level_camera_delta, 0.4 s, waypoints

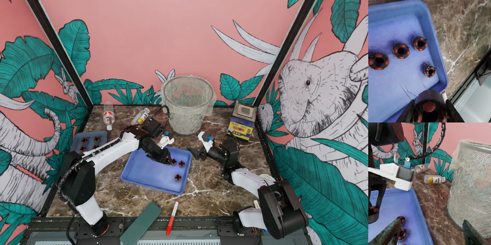R 73 701 454, -80 12 59, 58 -8 81, 79. L -53 767 380, 52 85 -9, 73 -50 -47, 35. Camera 900, 3 77 63, 100 -4 0

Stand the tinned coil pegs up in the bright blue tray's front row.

R503515495494501498501 L496532483527522524487
